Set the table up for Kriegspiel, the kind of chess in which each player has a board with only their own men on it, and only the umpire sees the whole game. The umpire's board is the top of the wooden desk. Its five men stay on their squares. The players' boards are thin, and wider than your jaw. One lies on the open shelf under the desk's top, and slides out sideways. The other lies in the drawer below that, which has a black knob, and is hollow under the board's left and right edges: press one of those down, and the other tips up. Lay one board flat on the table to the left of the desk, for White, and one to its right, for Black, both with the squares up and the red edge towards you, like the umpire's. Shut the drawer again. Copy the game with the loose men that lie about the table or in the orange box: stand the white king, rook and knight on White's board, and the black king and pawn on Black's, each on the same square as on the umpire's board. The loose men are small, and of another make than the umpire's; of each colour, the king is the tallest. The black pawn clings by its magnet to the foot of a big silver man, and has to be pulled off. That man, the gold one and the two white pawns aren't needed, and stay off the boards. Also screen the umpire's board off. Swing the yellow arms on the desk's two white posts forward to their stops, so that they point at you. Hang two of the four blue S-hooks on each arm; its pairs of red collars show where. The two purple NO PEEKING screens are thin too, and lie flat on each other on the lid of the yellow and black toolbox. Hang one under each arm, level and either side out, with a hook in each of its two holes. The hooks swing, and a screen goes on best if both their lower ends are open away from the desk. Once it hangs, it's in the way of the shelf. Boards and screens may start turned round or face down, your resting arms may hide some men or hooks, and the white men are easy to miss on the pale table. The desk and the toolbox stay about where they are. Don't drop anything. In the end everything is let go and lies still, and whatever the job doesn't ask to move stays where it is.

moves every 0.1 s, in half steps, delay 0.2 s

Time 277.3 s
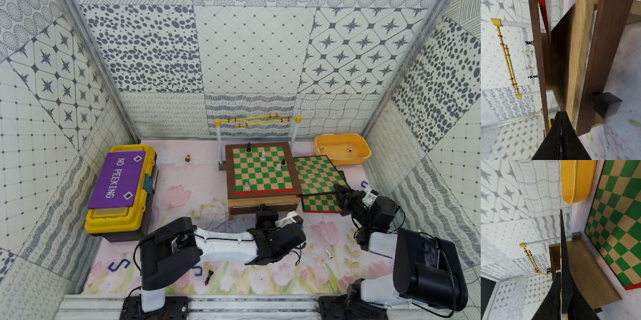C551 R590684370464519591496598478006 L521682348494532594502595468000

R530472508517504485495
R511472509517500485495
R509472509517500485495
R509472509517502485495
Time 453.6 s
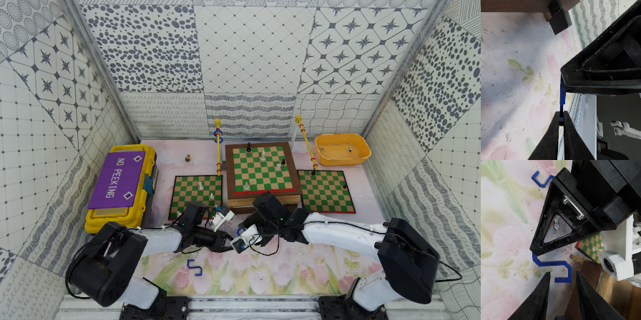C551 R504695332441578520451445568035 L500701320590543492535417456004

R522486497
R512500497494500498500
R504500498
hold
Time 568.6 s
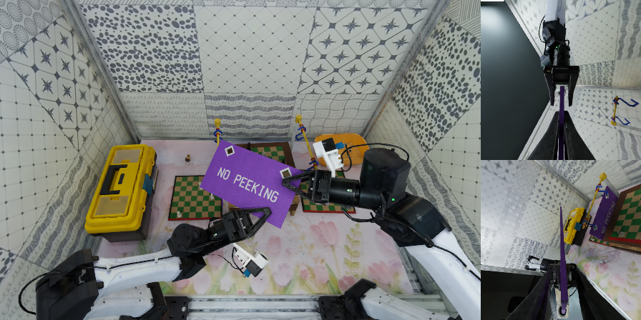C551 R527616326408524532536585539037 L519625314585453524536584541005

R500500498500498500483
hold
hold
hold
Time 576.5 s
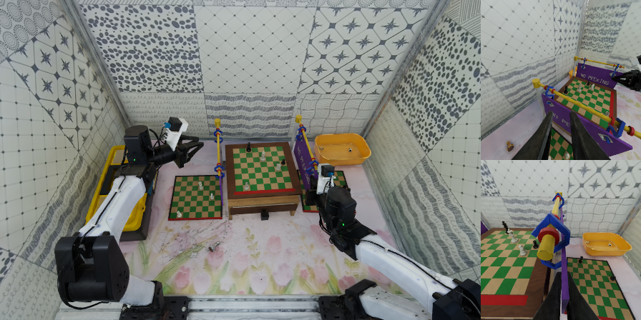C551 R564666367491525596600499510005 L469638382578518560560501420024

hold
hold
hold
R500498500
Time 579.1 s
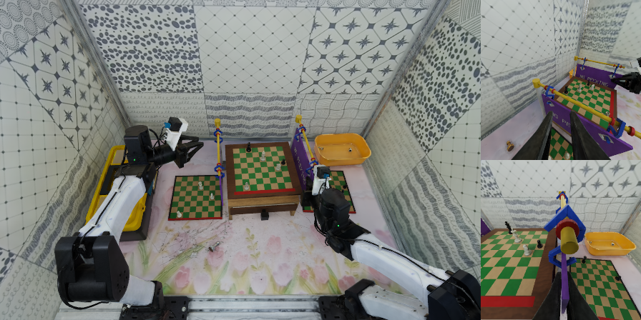C551 R561667367491524597600501509005 L469638382578518560561501420024

hold
hold
hold
R500500500500500500514
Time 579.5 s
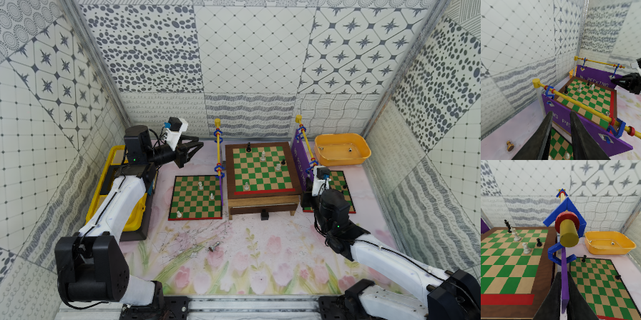C551 R561668367491524597600501509005 L469638382578518560561501420024

R500500500500500500511
R500500500500500500509
hold
hold
hold
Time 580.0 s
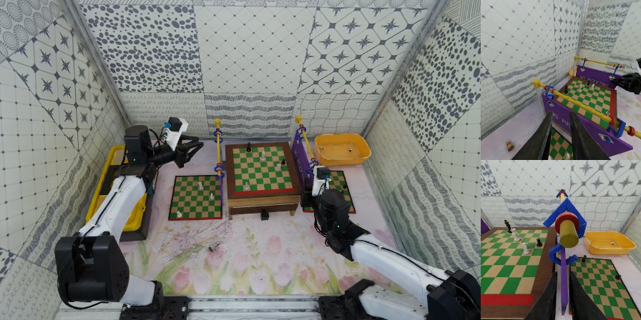C551 R561668367491524597600501509015 L469638382578518560561501420024

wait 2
R507498482498502500500
R512494465496502498500
R513492451
R513494449
R505506456494500498500
R500514464492500497500
R500518476492500497500
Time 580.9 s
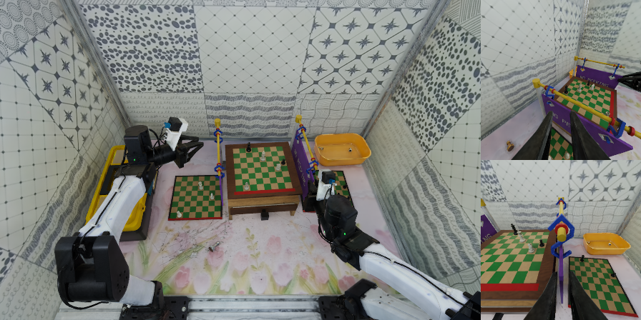C551 R562664360491521597600502509015 L469638382578518560561501420024

R503516486494500498500
R505514492494502498500
R502512494
R502508496
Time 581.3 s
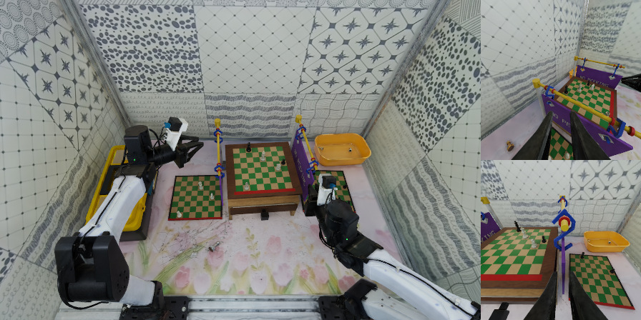C551 R562664357490523597600501510015 L469638382578518560561501420024

R502506496
R502504496
hold
hold
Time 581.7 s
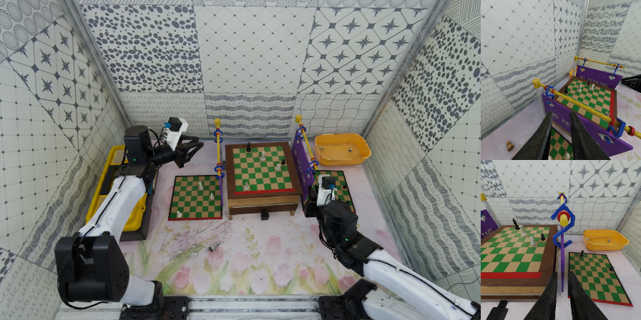C551 R562666357491524597600501509015 L469638382578518560561501420024

hold
hold
hold
hold
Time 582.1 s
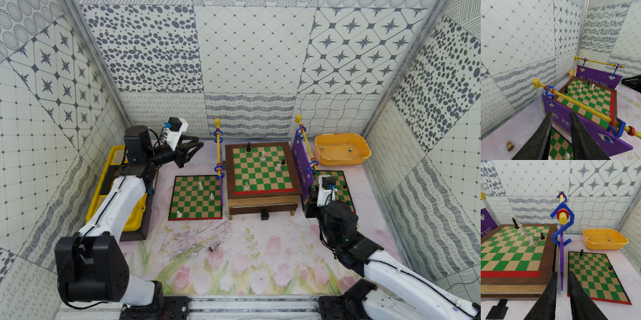C551 R562666356491525596600501509015 L469638382578518560561501420024

R513520457487500491540 L478520463475472510536
R526544413473500482540 L457540425453442519536
R548550373439488482527 L436548372438420528519
R571560356405480480506 L428556335432412532500
R587522361397482483500 L417572324428408531500
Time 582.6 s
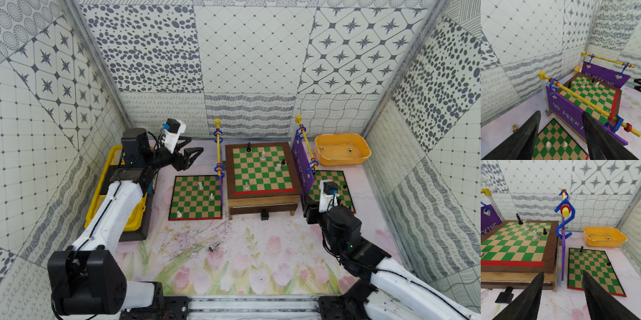C551 R563666349488529595599500512055 L465638377567527569572497431059

R585482359402482494500 L405592322424404533500
R579464365416490497500 L397596325426406533500
R570452376430496499500 L389578325434408536500
R554452413454502499500 L396550337448420531500
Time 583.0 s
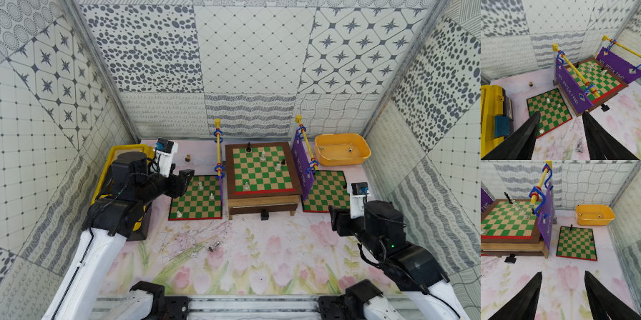C551 R580657333492558581600501509059 L459639350535551578593494463059

R546446447476508498500 L406532346460432525500
R514474469486498499500 L435518388475456516500
R495490482492490499500 L461504425487474509500
R485504491494486502500 L468506462493480508500
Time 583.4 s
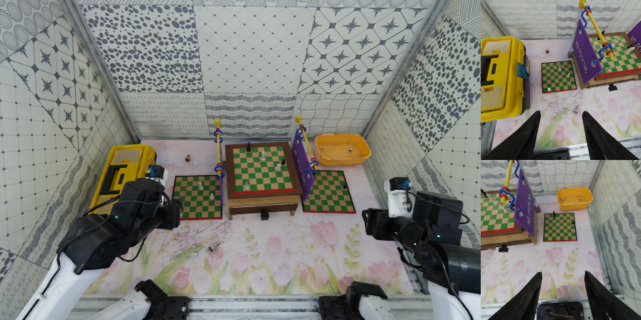C551 R594645322504572570600500495059 L454642326510571570599497490059

R486504495496490502500 L469508480495484508500
R488500499498492502500 L473510490495486510500
R492498499498494502500 L476510494497490510500
R494498500 L480508497497494510500
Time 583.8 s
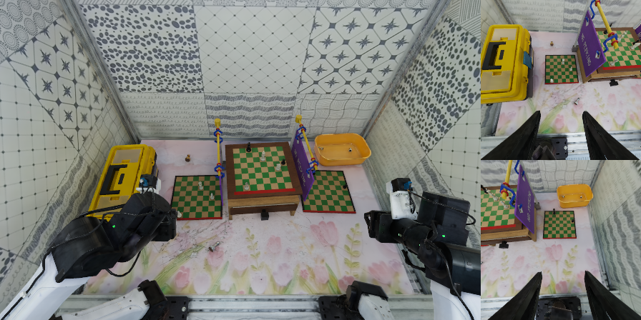C551 R594645320503573568600499497059 L452642320506573568600496496059

R496496502 L482506495499496510500
R496496502 L486506495499496508500
L490504497500498506500
L494504498
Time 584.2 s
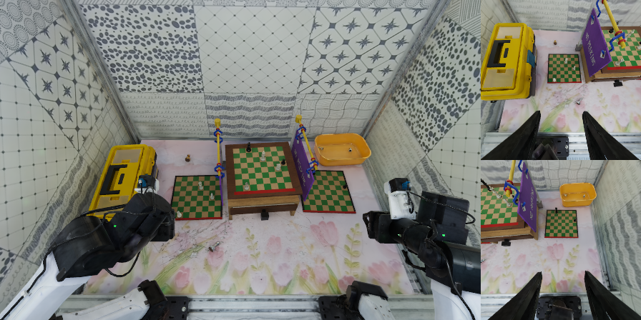C551 R593645320500574567600500500059 L450643320502574567600498499059

hold
hold
hold
hold
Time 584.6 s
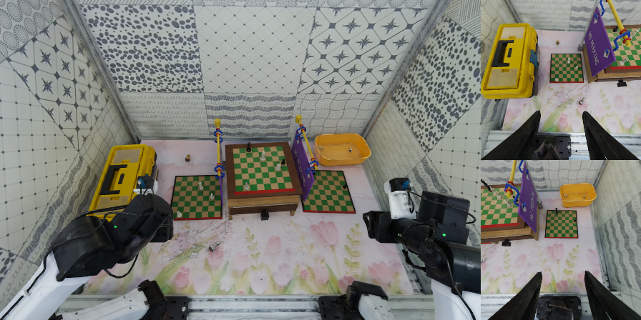C551 R593644320500574567600500500059 L449643319500574567600500500059

hold
hold
hold
hold
hold
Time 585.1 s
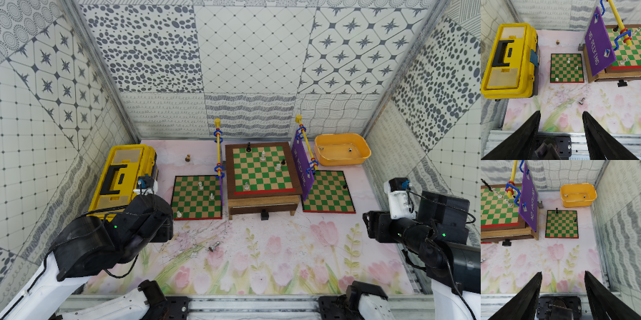C551 R592644320500574567600500500059 L449643319500574567600500500059

hold
hold
hold
hold
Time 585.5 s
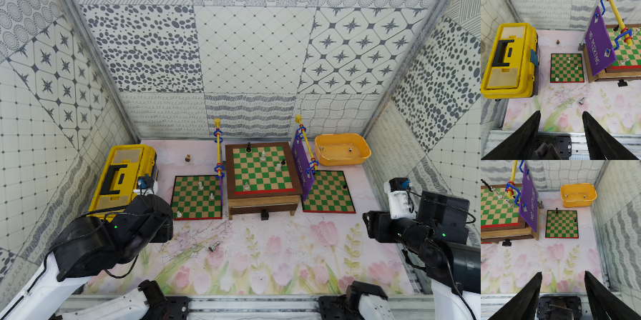C551 R592644320500574567600500500059 L449643319500574567600500500059

hold
hold
hold
hold
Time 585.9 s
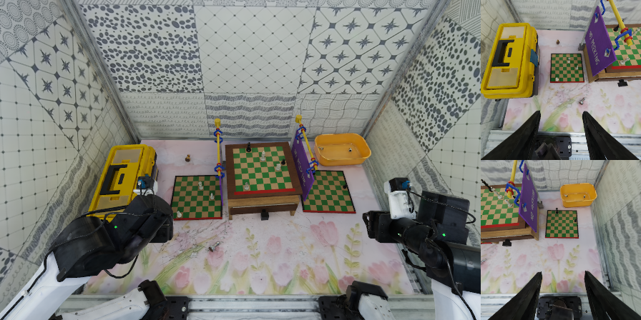C551 R592644320500574567600500500059 L449643319500574567600500500059

done
